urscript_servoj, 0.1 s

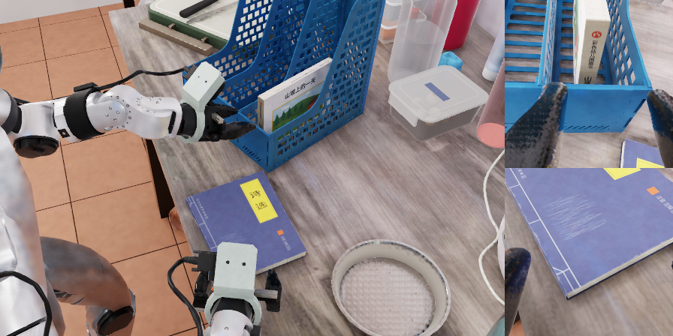R joints -6 -60 27 0 40 2 32, 275 -127 40, 55 72 -43, 79 -61 0, 77. L joints -31 15 -21 -3 -49 35 46, 401 89 114, 91 3 -42, 9 -99 11, 45. Camera 68 -498 706, 36 59 -72, 86 -52 0
servoj([-0.0987, -1.0419, 0.4739, -0.0080, 0.6906, 0.0348, 0.5546]) # right
rq_move(5) # right
servoj([-0.5495, 0.2604, -0.3704, -0.0609, -0.8630, 0.6126, 0.8057]) # left
rq_move(106) # left

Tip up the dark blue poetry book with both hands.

servoj([-0.1105, -1.0064, 0.4944, 0.0256, 0.6642, 0.0212, 0.5552]) # right
rq_move(3) # right
servoj([-0.3973, 0.3105, -0.3534, -0.1379, -0.8946, 0.4915, 0.6042]) # left
rq_move(103) # left
